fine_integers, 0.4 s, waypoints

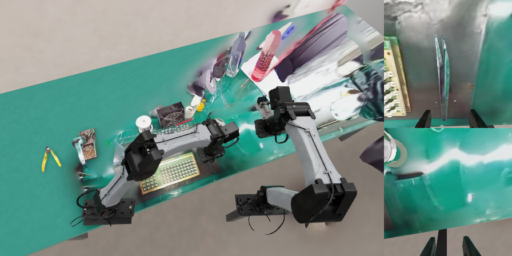R 251 -301 177, 24 3 -97, 15 -99 0, 30. L 193 -103 51, -1 -4 -100, 34 -94 4, 41. Camera -110 -3 895, 47 -3 -88, -3 -100 2
25094,-30130,17724,-30952,-2341,-3831,3011,19299,-10299,5129,30542,5322,-267,4089

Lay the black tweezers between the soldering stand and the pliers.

25100,-30130,17732,-30964,-2331,-3821,3088,19031,-9825,3869,30909,5485,-9,3985
